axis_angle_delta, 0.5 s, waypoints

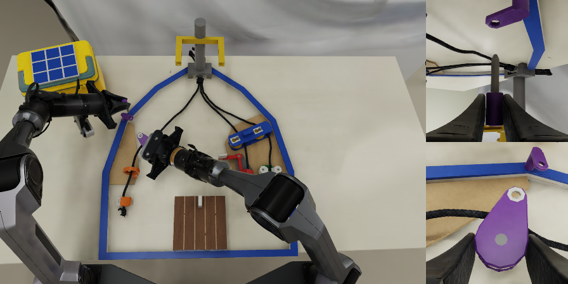R 369 151 47, 49 63 -60, 86 -49 18, 42. L 473 231 126, 40 -72 -57, 86 50 -2, 13. Camera 9 14 857, 42 -5 -90, -2 -100 5

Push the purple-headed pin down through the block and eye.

right position: 2.2 -0.6 1.0; rotation: -0.82 0.53 0.21 15.9; gripper: 0.0
left position: 0.0 0.0 0.0; rotation: 0.06 0.03 -1.00 0.1; gripper: 0.0
